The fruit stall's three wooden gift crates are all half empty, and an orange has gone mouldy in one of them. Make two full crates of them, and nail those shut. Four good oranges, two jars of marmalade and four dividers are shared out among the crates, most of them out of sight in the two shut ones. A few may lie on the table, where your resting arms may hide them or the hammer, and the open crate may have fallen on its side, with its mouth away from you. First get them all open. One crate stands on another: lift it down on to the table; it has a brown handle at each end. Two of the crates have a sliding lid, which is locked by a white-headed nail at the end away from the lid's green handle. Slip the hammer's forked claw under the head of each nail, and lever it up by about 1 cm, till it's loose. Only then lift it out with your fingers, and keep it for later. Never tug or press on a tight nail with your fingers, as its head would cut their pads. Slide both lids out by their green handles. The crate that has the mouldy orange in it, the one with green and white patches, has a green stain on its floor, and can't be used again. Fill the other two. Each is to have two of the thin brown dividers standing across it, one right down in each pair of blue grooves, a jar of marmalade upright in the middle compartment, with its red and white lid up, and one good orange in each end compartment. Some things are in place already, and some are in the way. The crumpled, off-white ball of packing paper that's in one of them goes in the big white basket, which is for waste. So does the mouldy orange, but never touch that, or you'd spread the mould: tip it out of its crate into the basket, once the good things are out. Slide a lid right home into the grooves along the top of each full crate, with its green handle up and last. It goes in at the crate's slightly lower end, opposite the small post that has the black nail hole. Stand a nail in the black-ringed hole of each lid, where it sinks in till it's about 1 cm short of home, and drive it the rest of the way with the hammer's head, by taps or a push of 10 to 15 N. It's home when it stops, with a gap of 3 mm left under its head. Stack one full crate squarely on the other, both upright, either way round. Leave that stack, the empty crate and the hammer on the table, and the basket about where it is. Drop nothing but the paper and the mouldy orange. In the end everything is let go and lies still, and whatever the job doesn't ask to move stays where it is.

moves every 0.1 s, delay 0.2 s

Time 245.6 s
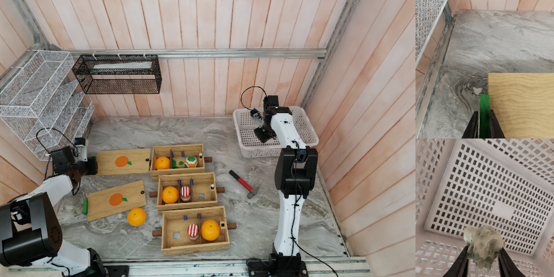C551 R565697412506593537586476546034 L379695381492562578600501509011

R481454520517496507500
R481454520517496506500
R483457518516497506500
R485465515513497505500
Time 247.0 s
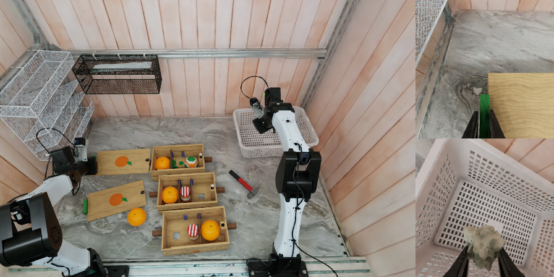C551 R561684418499585553586473544034 L379695381492562578600501509011

R501505499
R501504499
R501504499
R501503500499500499531
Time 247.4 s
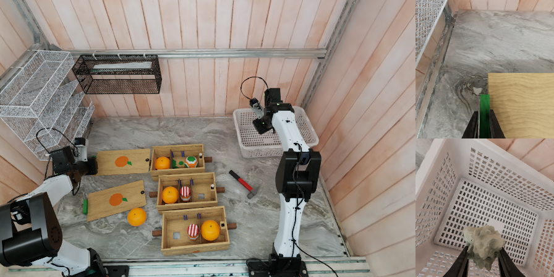C551 R561685418499585552586474544034 L379695381492562578600501509011

R501502500499500499531
R501502500499500499517
hold
hold
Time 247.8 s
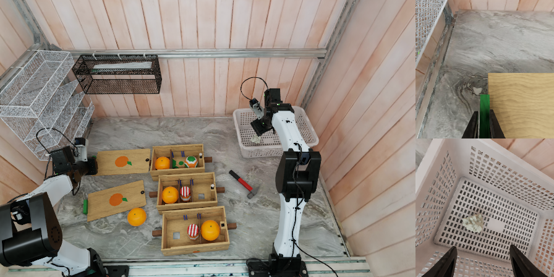C551 R561685418499585552586474544064 L379695381492562578600501509011

hold
hold
hold
R500497501
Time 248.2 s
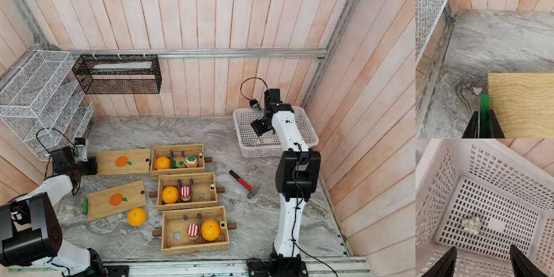C551 R561686417500586551586474544064 L379695381492562578600501509011

R500496501
R500498501
hold
hold
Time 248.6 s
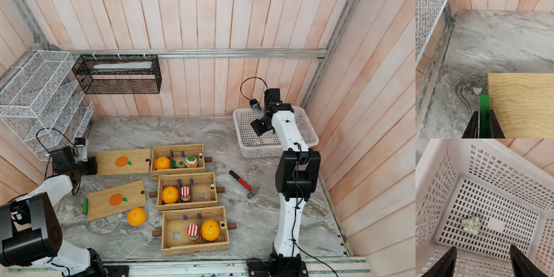C551 R561685418500586551586474544064 L379695381492562578600501509011

hold
R487483490498496503522
R474466480496492505522
R457462469496490506511
R444467460496489507500
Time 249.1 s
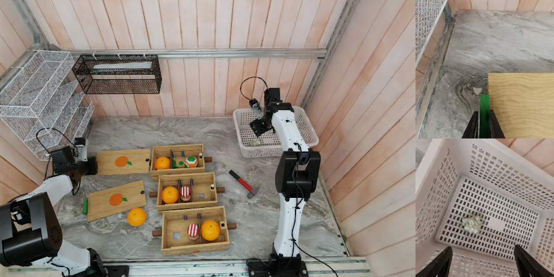C551 R559682416499586550585475546085 L379695381492562578600501509011

R437479449494490506500
R437480447496493506500
R440482448497495506500
R443485450498497506500
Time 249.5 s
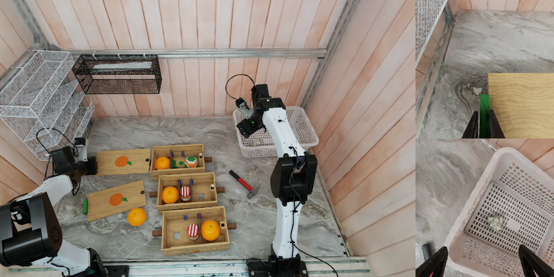C551 R539676405490589545579480558085 L379695381492562578600501509011

R445490452498498506500
R446494453498499505500
R446495455499500505500
R446495457500501505500
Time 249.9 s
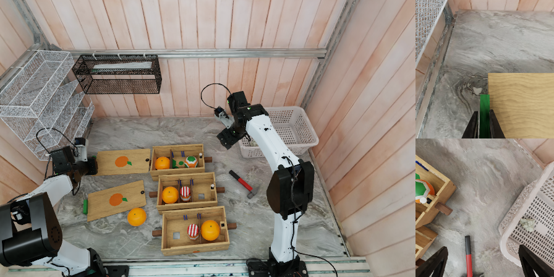C551 R518675389483590539574486566085 L379695381492562578600501509011

R447495458500501505500
R447496459501501505500
R448497460501501505500
R448499460500501504500
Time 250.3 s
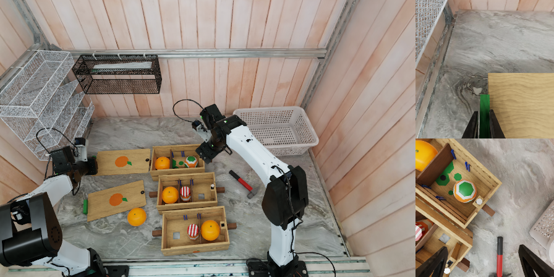C551 R498678374479592534569489571085 L379695381492562578600501509011

R448500461500501504500
R447504462500501504500
R446509464499501503500
R445513466498501503500
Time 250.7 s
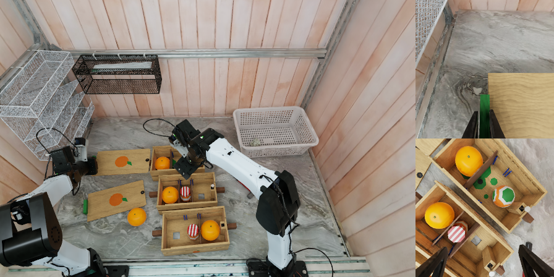C551 R479679358475592532565491576085 L379695381492562578600501509011

R444515466498500503500
R445515466498500503500
R445516466498499503500
R444517466498498502500
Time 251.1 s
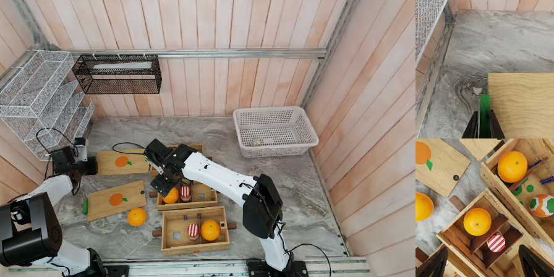C551 R460685345473593527560494580085 L379695381492562578600501509011

R445521466497497502500
R447525466497495501500
R460526472497495500500
R470525478496496500500
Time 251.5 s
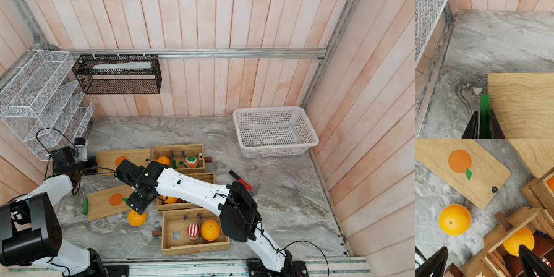C551 R440692332469592523553497585085 L379695381492562578600501509011

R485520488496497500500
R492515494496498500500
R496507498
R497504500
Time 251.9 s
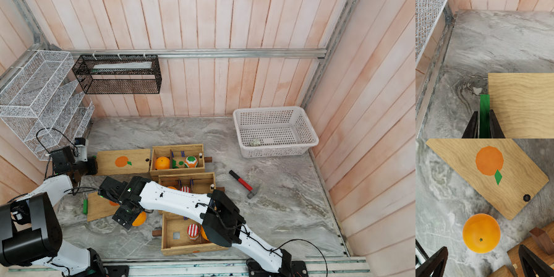C551 R433700326470594519548498588085 L379695381492562578600501509011

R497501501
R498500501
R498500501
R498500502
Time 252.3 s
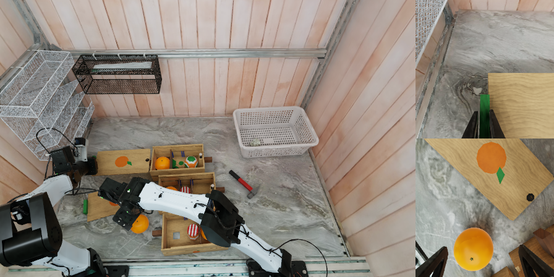C551 R433701325471594518548498588085 L379695381492562578600501509011

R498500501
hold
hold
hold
